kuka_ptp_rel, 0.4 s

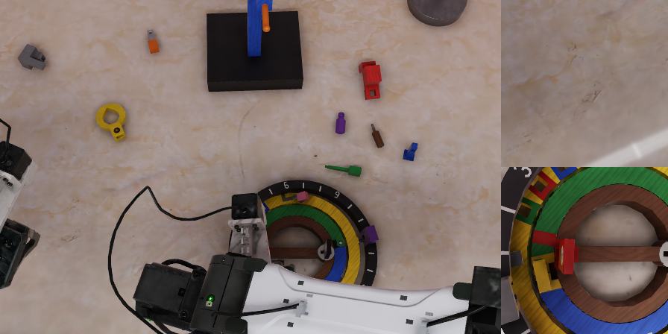R joints 75 107 74 -61 26 72, 157 -21 79, 41 -19 -89, 1 -98 21, 26. L joints 3 52 41 -57 12 26, 200 283 131, 38 -18 -91, -41 -91 1, 31. Camera -6 -1 845, 39 0 -92, 0 -100 0

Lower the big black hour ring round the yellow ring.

R: PTP_REL {A1 1.67, A2 -1.80, A3 -2.39, A4 -0.06, A5 2.07, A6 1.24}
R: GRIP(26.1)
L: GRIP(29.7)
